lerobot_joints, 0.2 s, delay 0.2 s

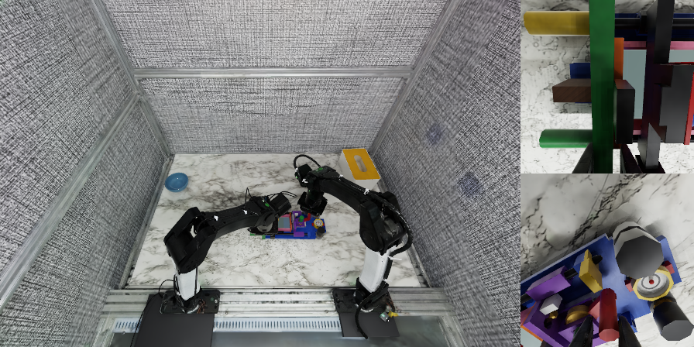R joints 27 109 85 -67 0 58, 310 -149 86, -4 -2 -100, -52 -85 3, 21. L joints -51 104 73 -49 -10 -49, 249 41 70, 23 -1 -97, -2 -100 0, 19. Camera -138 52 897, 64 0 -77, 0 -100 -1
{"right_j1.pos": 26.6, "right_j2.pos": 109.4, "right_j3.pos": 84.7, "right_j4.pos": -67.4, "right_j5.pos": -0.3, "right_j6.pos": 57.9, "right_grip.pos": 22, "left_j1.pos": -51.3, "left_j2.pos": 104.5, "left_j3.pos": 72.7, "left_j4.pos": -49.5, "left_j5.pos": -10.1, "left_j6.pos": -49.4, "left_grip.pos": 20}

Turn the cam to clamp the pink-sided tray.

{"right_j1.pos": 27.5, "right_j2.pos": 113.1, "right_j3.pos": 89.3, "right_j4.pos": -66.9, "right_j5.pos": -0.9, "right_j6.pos": 44.8, "right_grip.pos": 22, "left_j1.pos": -51.2, "left_j2.pos": 105.2, "left_j3.pos": 72.5, "left_j4.pos": -49.2, "left_j5.pos": -10.6, "left_j6.pos": -49.7, "left_grip.pos": 0}
